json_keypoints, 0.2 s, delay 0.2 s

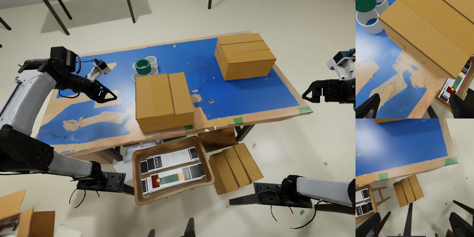R 279 -441 312, 49 -1 -87, 0 -100 1, 94. L 331 364 243, 39 -40 -83, -61 -79 9, 94. Camera -82 1 720, 52 8 -85, 7 -100 -5
{"right": {"points": [220.5, -439.7, 416.8, 279.3, -383.9, 311.5, 279.5, -498.2, 313.1]}, "left": {"points": [283.9, 412.0, 342.5, 296.2, 318.9, 248.5, 365.7, 408.7, 237.9]}}

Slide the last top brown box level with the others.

{"right": {"points": [220.5, -439.7, 417.0, 279.4, -383.8, 311.7, 279.5, -498.4, 313.3]}, "left": {"points": [283.2, 417.9, 351.2, 302.3, 329.8, 253.4, 367.3, 424.0, 248.3]}}
